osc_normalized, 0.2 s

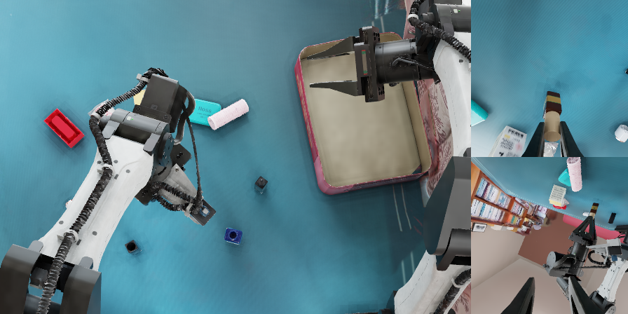R 381 -119 204, 8 92 -38, -94 -5 -33, 35. L 265 129 71, 0 0 -100, -70 71 0, 16. Camera 60 19 1058, 23 -1 -97, -6 -100 0

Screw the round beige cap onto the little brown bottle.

[0.080, 0.033, 0.007, -0.057, -0.403, 0.078, -0.06, 0.010, -0.002, 0.076, -0.007, -0.005, 0.053, 0.99]
